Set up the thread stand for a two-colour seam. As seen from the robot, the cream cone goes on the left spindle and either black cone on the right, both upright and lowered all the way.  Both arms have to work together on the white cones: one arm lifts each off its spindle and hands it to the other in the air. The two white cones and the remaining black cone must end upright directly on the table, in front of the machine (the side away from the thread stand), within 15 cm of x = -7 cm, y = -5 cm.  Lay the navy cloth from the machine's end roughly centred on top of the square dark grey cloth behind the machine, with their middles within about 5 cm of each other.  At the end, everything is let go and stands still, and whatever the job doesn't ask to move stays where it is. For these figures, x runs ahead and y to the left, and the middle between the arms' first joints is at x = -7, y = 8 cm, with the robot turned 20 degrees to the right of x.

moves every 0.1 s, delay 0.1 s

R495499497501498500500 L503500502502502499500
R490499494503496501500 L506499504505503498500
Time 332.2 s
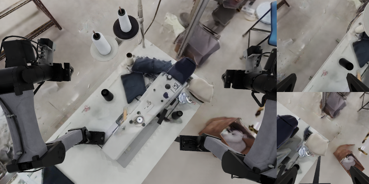C575 R596648303503588547600499495092 L418646313503588548600500494092

R479497487505491501500 L514498509510507496500
R469492481509486502500 L521494513517510494500
R459487477512481503500 L528488515522513492500
R456486476513479504500 L532483518526516492500
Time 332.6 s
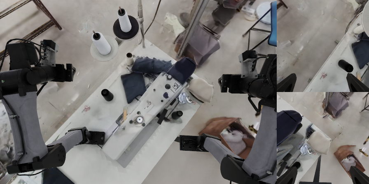C575 R592649299500588548600500501092 L420649314506586551600497492092

R466489484510483504500 L526482517522513493500
R465490485509483504500 L526482518522514493500
R462491483509481504500 L527481519523515492500
R468493485508484504500 L525484515520514494500
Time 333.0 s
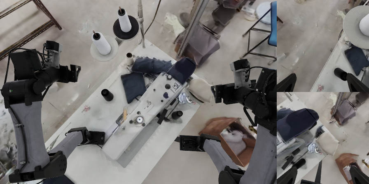C575 R582647293489583555599501517092 L426649317517575564598493482092

R467490482509483504500 L526480514522515494500
R464489481509481504500 L528478515525516493500
R468492485507483504500 L524480511521513494500
R467490483507483504500 L526478511523515494500
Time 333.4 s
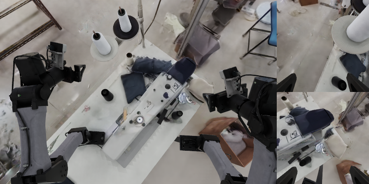C575 R572646288478579558594502533092 L431649320527565571596491472092

R465490481507482504500 L528475512525516493500
R470491484506484504500 L524478509521514494500
R470490482506484505500 L525475508523515493500
R467489480506483505500 L526472508526516493500
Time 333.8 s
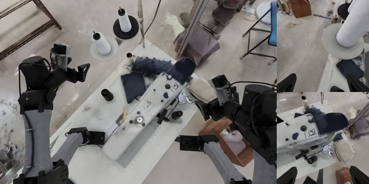C575 R563644282467576557587501549092 L436648323537552577592491462092

R459488476507479506500 L529474505528518492500
R459487474507479506500 L529471504529519491500
R463486476506482506500 L530468504529518491500
R465486479505483505500 L530467503528518491500
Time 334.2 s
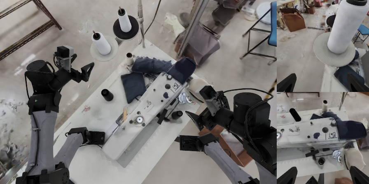C575 R550642274450571549571502570092 L441648326549535579586493449092

R468487482505485505500 L535468511525516492500
R472486485505487505500 L538471517521513494500
R479487491505492504500 L533476518516510495500
R484488496504495504500 L526483518512506496500
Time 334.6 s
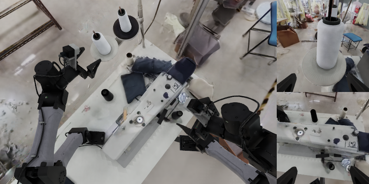C575 R539639266438568538554502584092 L451645330562518576578499437092

R487488499503497504500 L518485518509502497500
R489489500503498503500 L516487517507500498500
R490488500503498503500 L513487516506499498500
R491488500503498504500 L510482514507499498500
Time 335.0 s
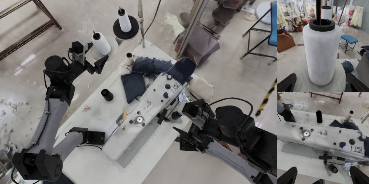C575 R536639263435568534548502588092 L458646335566515574575499433092

R493486501503499504500 L507478512507499498500
R493486501504499504500 L507476511508499498500
R492486500503498504500 L507476510507499498500
R492486500503498505500 L508479510507499498500
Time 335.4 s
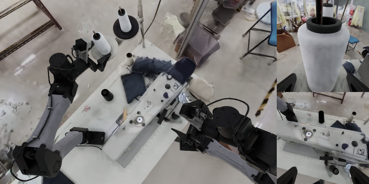C575 R534639263434568533545501589092 L460647338565515574575500434092

R492485500503498505500 L507480510506499498500
R492485499503498505500 L506480508506499497500
R493486499503499504500 L505479506506500497500
R495486501503500504500 L504478504507500497500
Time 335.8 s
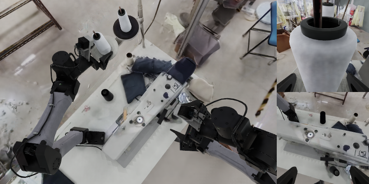C575 R533639262433568531543501590092 L462647340565515574575500434092

R497486502503501504500 L503478504507500498500
R498487503503501504500 L503478503507500498500
R498487503503501504500 L503479503506500498500
R498489503503501504500 L503479503506500498500
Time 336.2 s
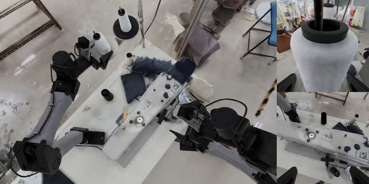C575 R532637262432567531542501591092 L462646340565514575575500434092

R498493502502501503500 L502482502505500498500
R499497501 L501490501503500499500
L501496501
L501499500
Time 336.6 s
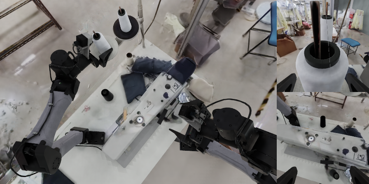C575 R531635263431564533543500590092 L462642341565510575575502434092

L500500500
hold
hold
L500504500500500500492
L501507500500500500492
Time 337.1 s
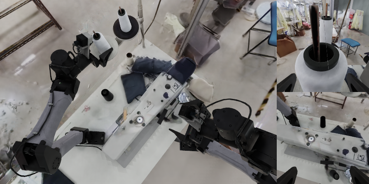C575 R531635263431564533543500590092 L463641341565510575575502434089

L501507500500500500460
L501509500499500500460
L501510500498500500469
L501510500498500500485
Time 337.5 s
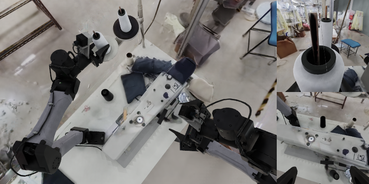C575 R531635262431564533543500590092 L463640341565508575575503434052

L500511499498500500485
L500511499498500500485
L500502498
L499493498
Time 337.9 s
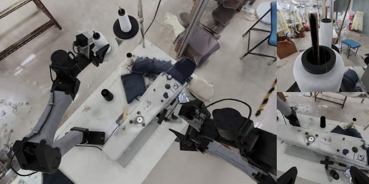C575 R531635262431564533543500590092 L463640342565507575575503434052

L498479497497500501490
L498464496497500501490
L497458495
L496453493
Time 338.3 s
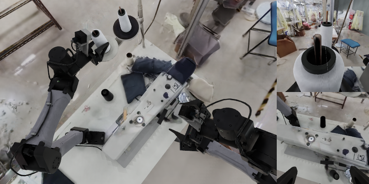C575 R531635262431564533543500590092 L463635342565509575575502434052

L495455491
L495452490
L496462491
R498501502500499499500 L495465491
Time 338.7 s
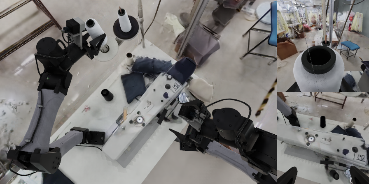C575 R531635263431564533543500590092 L463621341565507575575503434052

R496500503 L495467493496500501490
R495499505500498499500 L494459493497500501490
R495498505 L495467492
R489496510500495499500 L499472483497503501490
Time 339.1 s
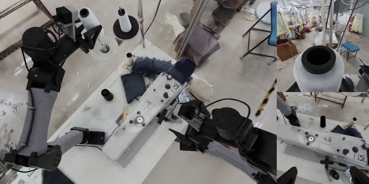C575 R531636263431565533543500590092 L463608340565507576576503435052

R484493514500492500500 L504476476495504502490
R484490512501492501500 L505477476496505502490
R478488514501488502500 L511485467497507502490
R474486516501485502500 L518499459496509503490
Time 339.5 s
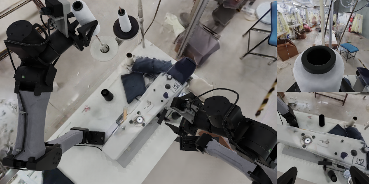C575 R527637268433569530541501591092 L462600337565508576576502435052

R477484515502487503500 L518504460496510503490
R477485512502486503500 L516508456499509503490
R478487510502486502500 L513515456500509503490
R477485513502486502500 L517524455499510503490
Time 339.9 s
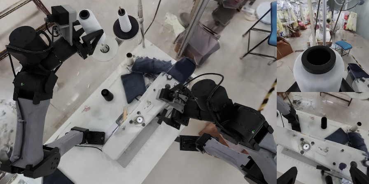C575 R519636275431569523532500595092 L469604326571513569570499428052

R483489509500489502500 L511516465501507503490
R483493507499490501500 L510515467502507503490
R481493505499490501500 L510517467503506503490
R477492508499489501500 L512522464503507503490
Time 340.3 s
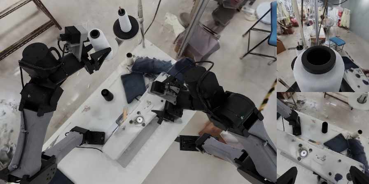C575 R513634280430569519525499597092 L473611318575517563565497424052

R482495504498491500500 L508512471505506502490
R481497502498492500500 L507509474506505501490
R480496499498492500500 L508511473507505501490
R475496500498492500500 L511518469506506501490
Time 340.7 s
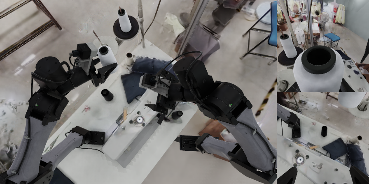C575 R507633284429569516521499598092 L478621309579521557559495420052

R480498499497493500500 L507509475507504501490
R480500499497494499500 L506506478508504500490
R478499498497496499500 L507509477508504500490
R473498498498496500500 L510517472507505500490
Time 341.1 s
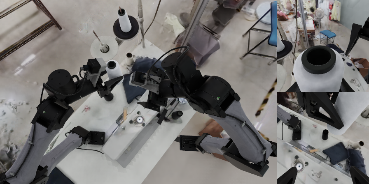C575 R500632286428568513517499599092 L482630301582524552554495416052

R480501499497498499500 L507509479507504499490
R482502502 L505504483507503498490
R482500505 L504501486507502498490
R481499504 L505503483507503498490
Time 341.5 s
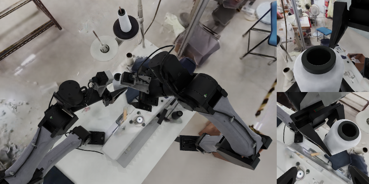C575 R492632285428568510513499599092 L485639294584526547550496413052

R484501504 L504502485506503497490
R490502503 L501495491506501497490
R491502503 L500493493506501496490
R490501503 L500492493506501496490
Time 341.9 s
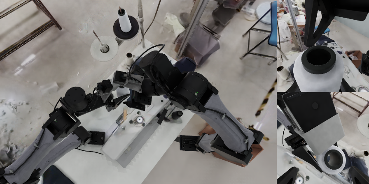C575 R488632286428569510513500599092 L487644290585528544547497412052

R489501503 L500494492505501496490
R489502503 L501493492505501496490
R491502503 L501491494505501496490
R492502502 L499489496505500496490
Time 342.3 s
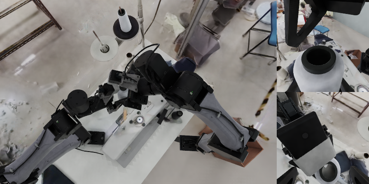C575 R484631287427568510513499599092 L488646288586528543545497411052

R492503502 L498487497505500496490
R494504501 L498486498505500496490
R496504501 L498486497505500496490
R499505501498500498500 L498487497505500496490
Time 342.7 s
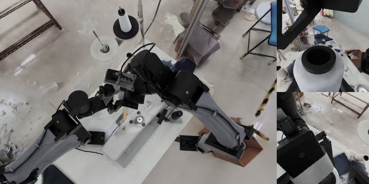C575 R482631287427568511513499599092 L488646288586528543546498411052

R500504501 L498487497505500496490
R500504500498500498500 L498488498504500496490
R500505500498500498500 L499492499502501498490
R500504500 L500497500
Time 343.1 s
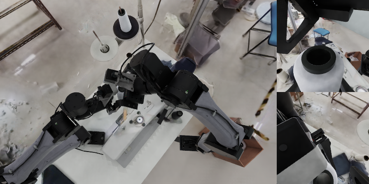C575 R481631287427568511514499599092 L488643287587523544546500411052

R501504500
R501502500
R501502500
R501502500
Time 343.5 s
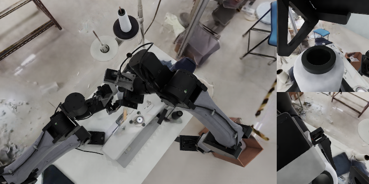C575 R481631287428569510514500599092 L488643287587523544546500411052

hold
hold
hold
hold
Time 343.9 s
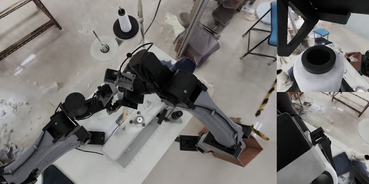C575 R482632287428569510514500599092 L488643287587523544545499411052

hold
hold
R499507500500500500492
R500512500500500500492
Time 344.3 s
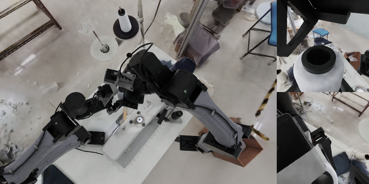C575 R482632287428569510514500599091 L488644287587523543545499411052

R500511500500500500460 L500498500
R500504501501500501460 L501491500503500497490
R500498502502500502461 L501487500504500496490
R499494501503500503480 L500491500503500497490
